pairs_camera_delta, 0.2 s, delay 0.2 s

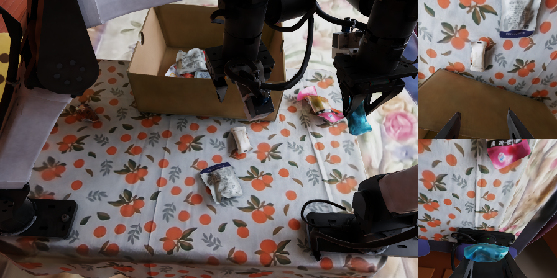R 249 -50 530, 5 69 73, 99 -15 7, 30. L 48 -87 584, -2 55 83, -95 24 -18, 51. Camera 557, 0 -58 -81

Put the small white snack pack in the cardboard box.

R: position x=+35 y=-32 z=+1 rotation rx=+2.6 ry=+3.9 rz=+2.7 grip=-4 | L: position x=+20 y=+35 z=+11 rotation rx=-2.4 ry=+5.3 rz=+7.8 grip=-1
